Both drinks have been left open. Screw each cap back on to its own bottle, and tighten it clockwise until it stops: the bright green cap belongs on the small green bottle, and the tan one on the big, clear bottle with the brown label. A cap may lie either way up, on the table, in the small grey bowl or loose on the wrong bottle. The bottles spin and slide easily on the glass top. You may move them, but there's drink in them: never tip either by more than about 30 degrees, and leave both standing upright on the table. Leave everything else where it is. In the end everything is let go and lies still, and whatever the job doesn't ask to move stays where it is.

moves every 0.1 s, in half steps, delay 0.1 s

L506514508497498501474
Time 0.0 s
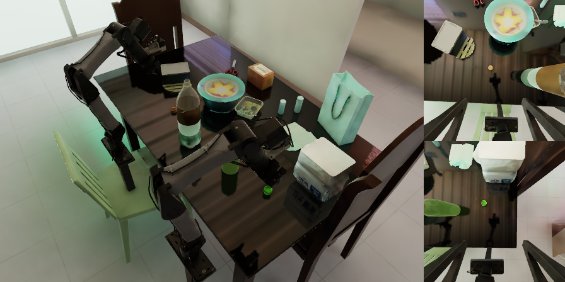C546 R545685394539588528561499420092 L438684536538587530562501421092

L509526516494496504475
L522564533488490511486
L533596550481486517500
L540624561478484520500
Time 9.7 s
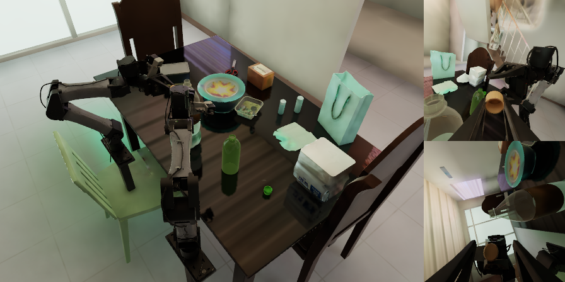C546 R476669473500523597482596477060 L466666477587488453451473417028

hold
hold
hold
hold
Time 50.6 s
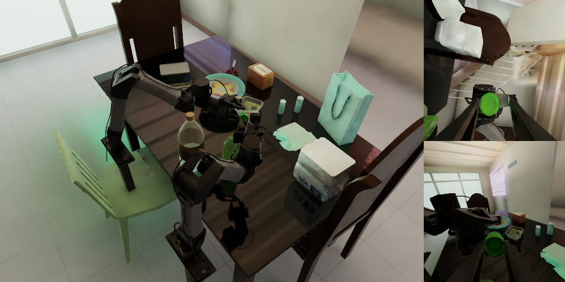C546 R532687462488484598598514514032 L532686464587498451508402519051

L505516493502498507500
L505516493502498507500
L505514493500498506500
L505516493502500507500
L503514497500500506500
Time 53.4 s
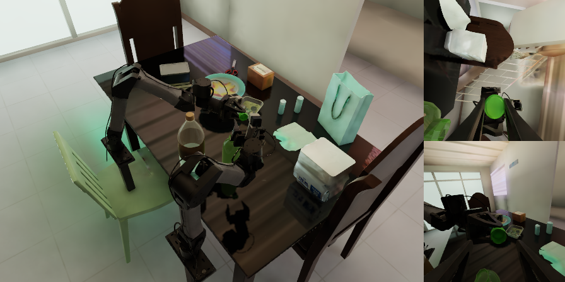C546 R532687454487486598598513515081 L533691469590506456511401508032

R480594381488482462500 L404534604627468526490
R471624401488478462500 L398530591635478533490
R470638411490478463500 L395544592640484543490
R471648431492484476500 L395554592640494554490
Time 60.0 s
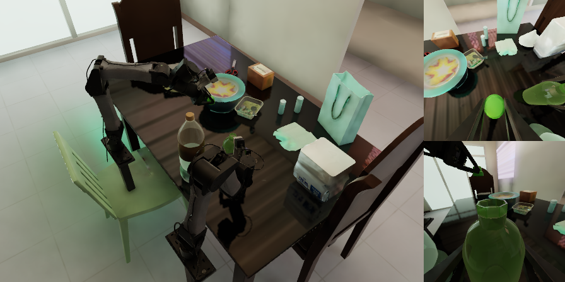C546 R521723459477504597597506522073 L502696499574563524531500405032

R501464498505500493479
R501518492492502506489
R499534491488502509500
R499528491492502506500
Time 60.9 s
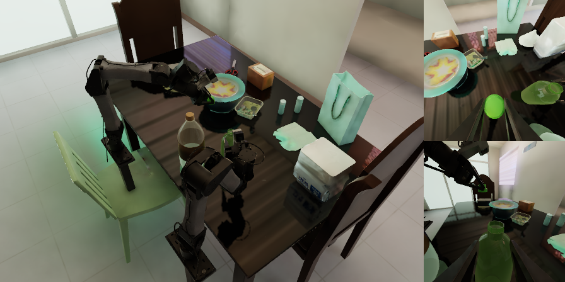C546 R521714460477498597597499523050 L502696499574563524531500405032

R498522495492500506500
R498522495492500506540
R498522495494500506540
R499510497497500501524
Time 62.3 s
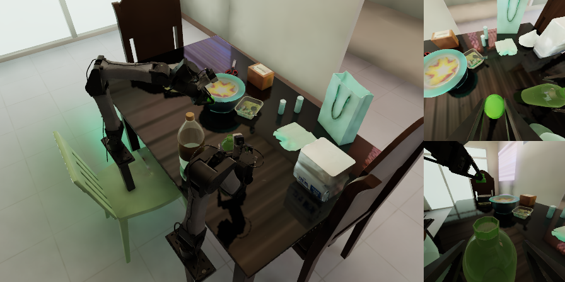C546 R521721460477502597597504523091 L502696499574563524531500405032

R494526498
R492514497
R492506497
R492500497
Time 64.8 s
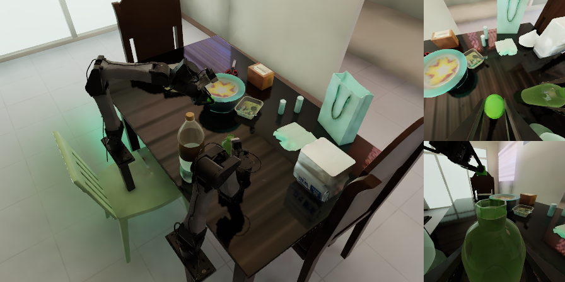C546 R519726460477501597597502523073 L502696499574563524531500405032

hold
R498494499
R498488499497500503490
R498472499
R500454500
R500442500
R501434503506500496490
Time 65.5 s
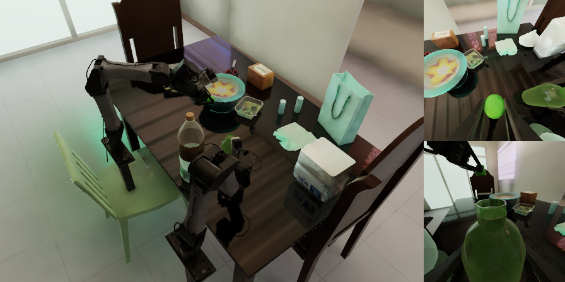C546 R519725459477504597597505522073 L502696499574563524531500405032

R503444503506500494490
R504454506506500494490
R506458506506500494490
R506456506509500493490
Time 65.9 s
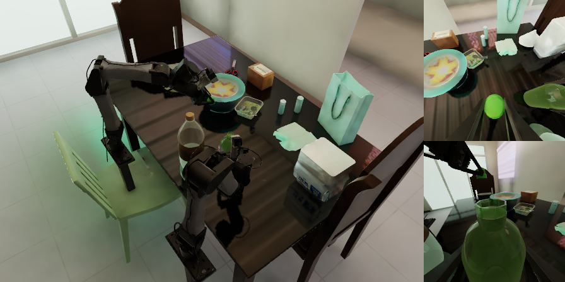C546 R518723459477505597597508522073 L502696499574563524531500405032

R506452506512500491490
R506450506512500489490
R506452506512498489490
R504464506509498493490
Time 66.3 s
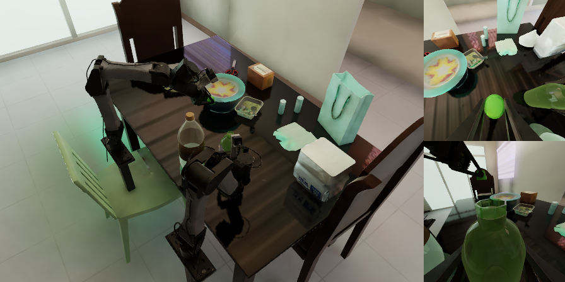C546 R519720459478504597597506522073 L502696499574563524531500405032

R501484503
hold
hold
hold
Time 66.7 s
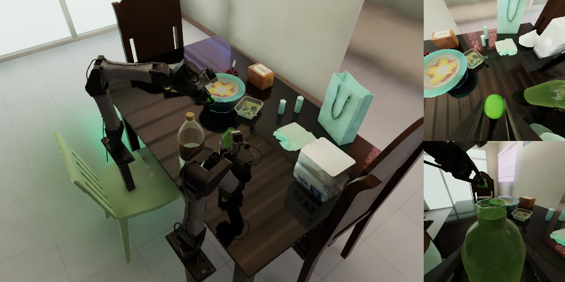C546 R519717460478501597597502522073 L502696499574563524531500405032

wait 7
R485504512497488501490
R471506524497478501490
R447506554497458503490
R426514578494442504490
R416524593492432506490
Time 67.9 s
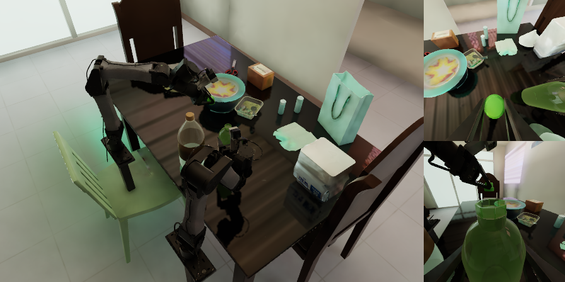C546 R515714465466500594594500534073 L502696499574563524531500405032

R412528592492430506490
R423538581492440504490
R434548568492450504490
R458562540490468503490
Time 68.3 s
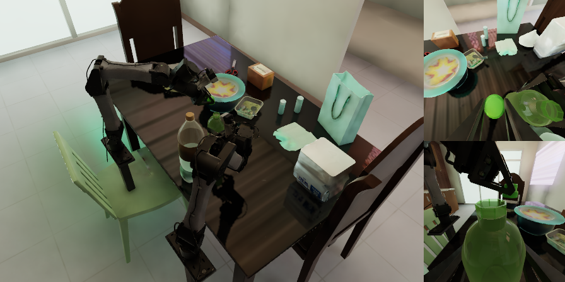C546 R503714481437498578578499563073 L502696499574563524531500405032

R480570521490484503490
R494570506490494503490 L498500489
R497566503493498502490 L498502476
R499556504 L499504438501506498490
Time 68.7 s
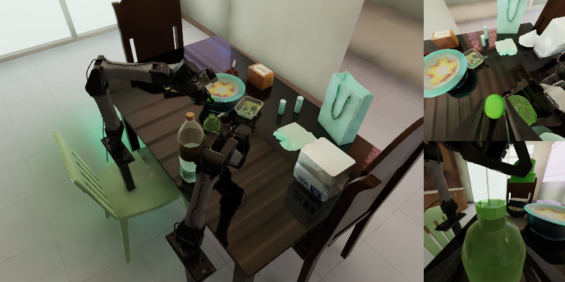C546 R500722485430500571571503570073 L502696498574563523530500405032

R497546501498498499490 L500504403501512496490
R497536501 L500514415503510497490
R498528499 L502518448502504494490
R498524499 L502518488502496494490
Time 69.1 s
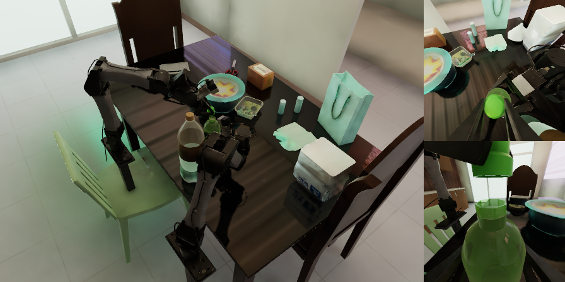C546 R500725485429500571571504571073 L502701484575564516521500402032

R497524501 L501512503502494494490
R497524501 L504494501503496492490
R497524501 L502490501502498494490
R498522499 L500488500502498494490
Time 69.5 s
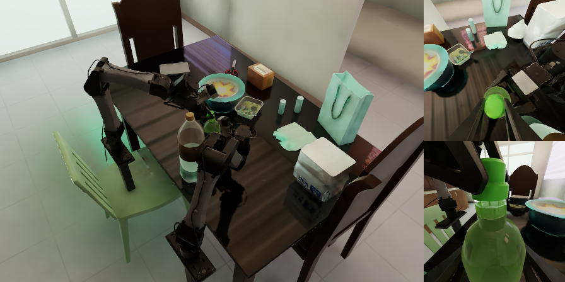C546 R499726485429500571571503571073 L502704484574564518523500403032

R498516499 L500486500502498494490
R499516502 L500486500502498494490
R501516503 L500486500502498494490
R501516503495502502490 L500486500502498494490
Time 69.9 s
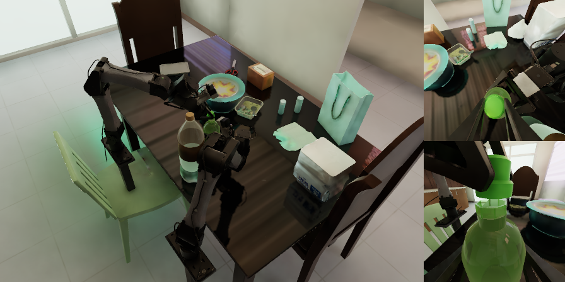C546 R499726484428500570570501572073 L502704484575564518523500403032

R501516503495502502490 L500488500
R499514502495502502490 L498488499
R499514502495502502490 L498490499
R501514503495502502490 L498490499
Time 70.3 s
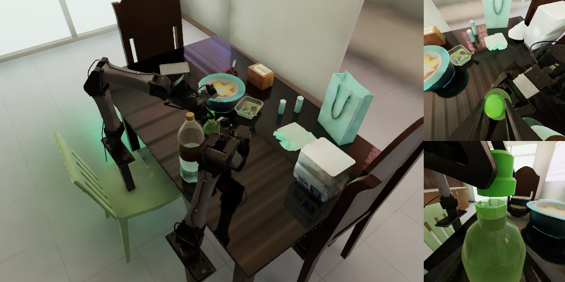C546 R499726484428500569569501572073 L502704484575563519524501403032

R501514503495502502490 L498492499
R501514503495502502490 L498494499
R499514502495502502490
R499514502495502502490
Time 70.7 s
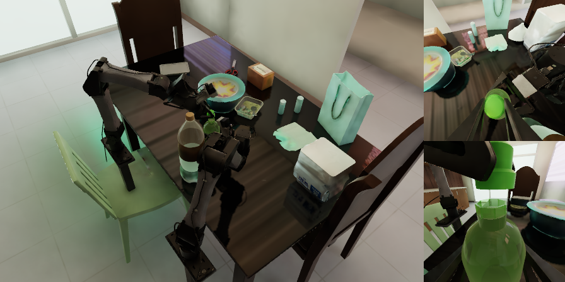C546 R499726484428500569569501572073 L502702484576562519524501403032

R501514503495504502490
R502514501495504502490
R502514501495504502490 L504504495
R501514503495502502490 L507506487
R502514501495502502490 L507510487
R502514501495502502490 L507516492
R501514503495502502490 L507516498
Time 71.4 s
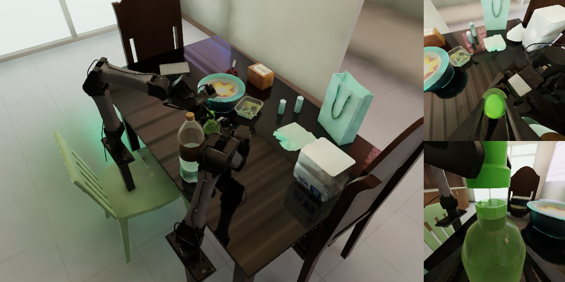C546 R499726484428500569569500572073 L502702482576562518523500403032

R502514501495502502490 L504518501
R502514501495504502490 L504516501
R502514501495502502490 L504516499
R502514501495502502490 L504514499
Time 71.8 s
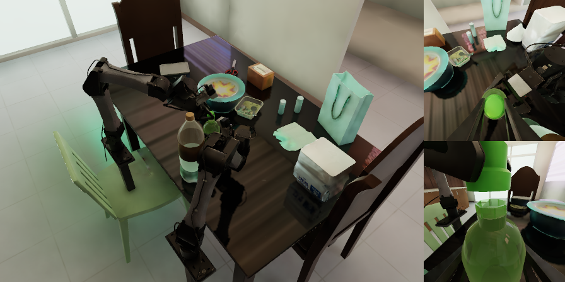C546 R499726484428500569569500572073 L502703482577562519524500403032

R502514501495502502490 L504514499
R502514501495502502490 L504518501
R502514501495502502490 L501524503
R502514501495502502490 L495534502500500511490
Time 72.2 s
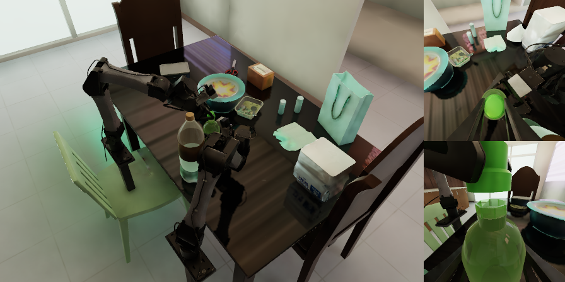C546 R499726484428500569569500572073 L502703482577561519524500403032

R502514501495504502490 L489540502501500515490
R502514501495504502490 L485542501502502520490
R502514501495502502490 L478552501502502524490
R502514501495502502490 L478556501502502524490
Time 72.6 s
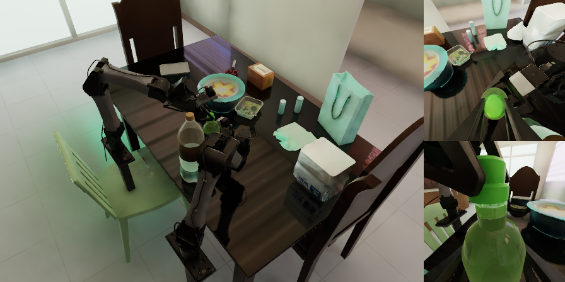C546 R499726484428500569569500572073 L502705482576562519524500403032

R502514501495502502490 L477558500501502526490
R502514501495504502490 L476558502501502526490
R502514501495502502490 L476558502501502526490
R502514501495502502490 L478560501502502524490
R502514501495502502490 L478562501502502524490
R502514501495504502490 L476566502502502524490
R502514501495504502490 L476570502501502526490
R502514501495504502490 L474568501501502526490
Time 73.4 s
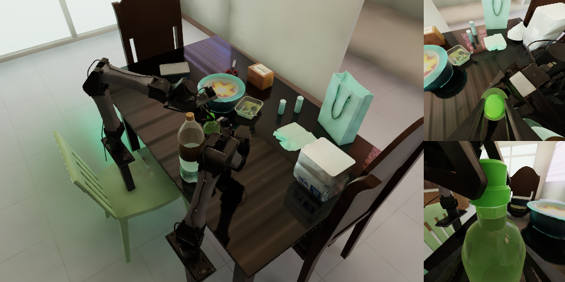C546 R499726484428500569569500572073 L502705482577561519524500403032

R502514501495502502490 L472568501503502529490
R502514501494504504490 L472566501503502529490
R504514501492504504490 L474560501501502526490
R504514501492504504490 L476548502500502523490
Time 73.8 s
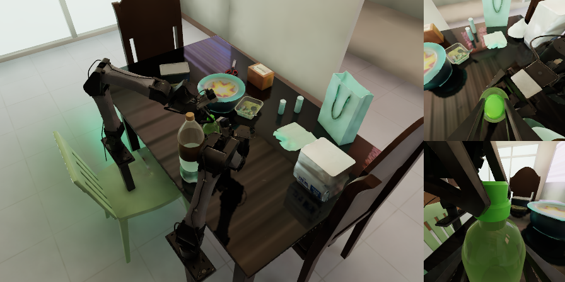C546 R499726484428499569569499572073 L502708482575563519524501403032

R504514501492504504490 L476548502500502523490
R504514501492504504490 L476548502500502523490
R504514501492504504490 L476546502501502522490
R504514501492504504490 L476544502501502522490
R504514501492504504490 L478548496501512522490
R504512501492504504490 L480552491501524522490
R504512501494504504490 L478554484498548523490
R504512499495504502490 L477554475495568521490
R503512499495502502490 L471554473493580521490
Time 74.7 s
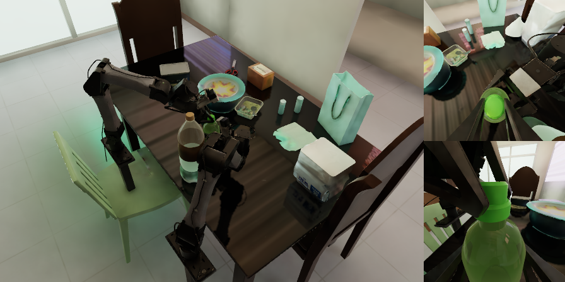C546 R499726485428499570570501572073 L503708483576563513516502401032

R501512496 L466552469493586521490
R501512496 L466552471495586520490
R499512496 L465550473495586520490
R499512496 L464548475495586520490
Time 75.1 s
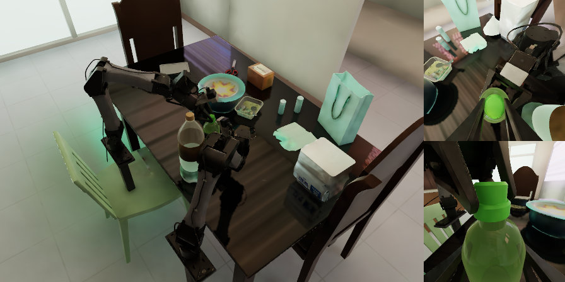C546 R499726485429499570570501571073 L503708482576563485481500402032

R501514496 L464544477497584520490
R499512496 L463542479498584518490
R499512496 L462540480498582516490
R499512496 L462538482498580516490
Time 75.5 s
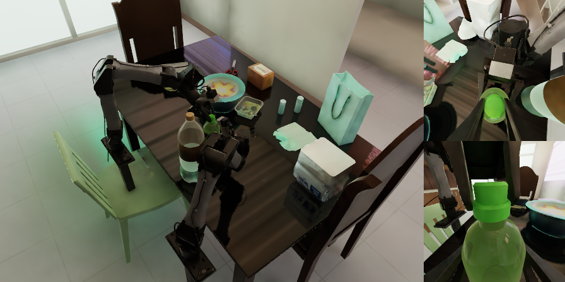C546 R499726485429499570570502571073 L503708482565564458446500416032

R499512496 L463536485499578515490
R499512496 L464534487502576513490
R498512493 L465532492502574511490
R496514492 L470530494503566510490
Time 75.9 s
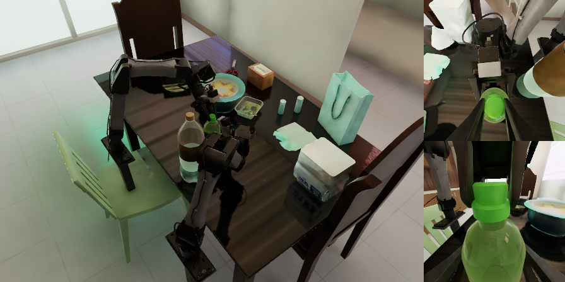C546 R500726486430499572572503570073 L503708482546564438420498440032

R495514490499494497490 L500500500500500500490
R491514488499492497490 L500500500500500500490
R491512488499492497490
R495512490497494501490 L507502505
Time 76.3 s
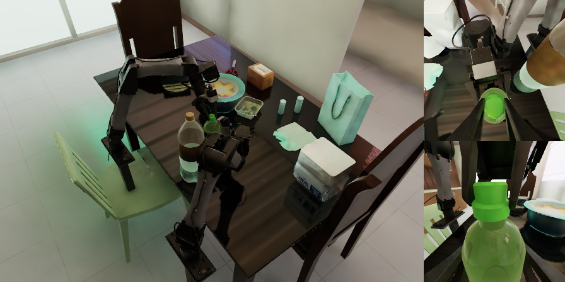C546 R500726486431500572572502569073 L502708482539562432414499449032

R495512490 L507502505
R495512490 L505502504
R494512492 L506502502
R495512490 L500502500504510501490
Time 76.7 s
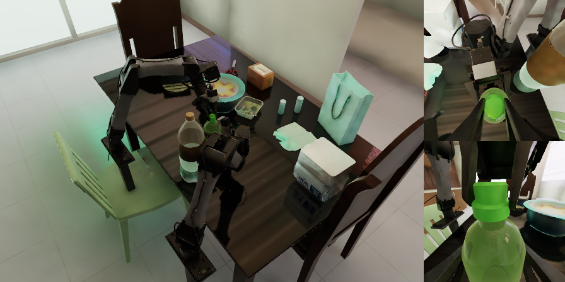C546 R500726486431500572572502569073 L503708482538562432414498450032

R495512490 L495506496504520501490
R495512490497494501490 L498506495504524499490
R491514488498494499490 L498506495504524495490
R491514488498492499490 L498506495502518494490
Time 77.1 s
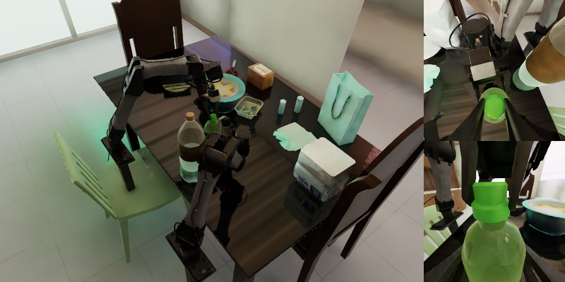C546 R501726486432499573573503568073 L503708482534564431411497454032

R489514488499492497490 L496506494502514494490
R489514488499492497490 L498506495501510496490
R491512490498492499490 L497506497501508496490
R491512490498494499490 L499506497501508496490
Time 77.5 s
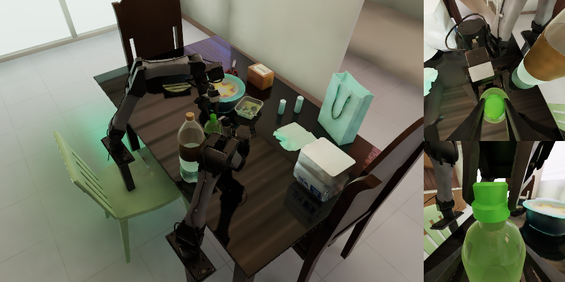C546 R500726486431499573573502569073 L503708482531564429409498458032

R491512490498494499490 L499506497501506496490
R491512490498494499490 L499506497
R493512491498494499490 L501506498
R493512491498494499490 L501506498
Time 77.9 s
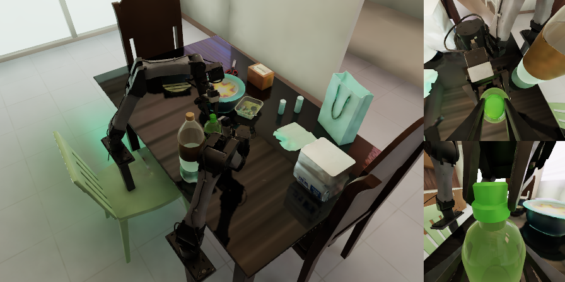C546 R500726486431499572572502569073 L503708482531563429408499460032

R493512491498494499490 L497506497502508501490
R493512491498494499490 L492508497502512501490
R493512491497494501490 L494508498504518501490
R493512491497494501490 L497508497504522499490
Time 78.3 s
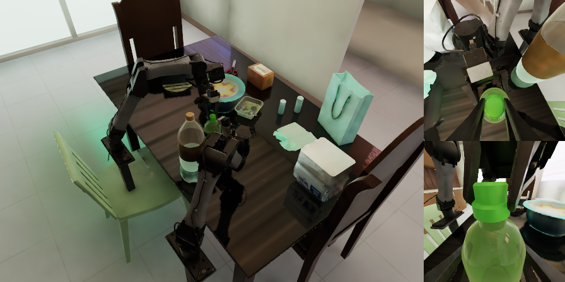C546 R500726486431499572572502569073 L503708482529564428408499462032

R491512490498494499490 L499508497505522498490
R488514487498490499490 L499508496506520496490
R484514484498488499490 L496508492506516494490
R483514481498486499490 L493508491506514496490
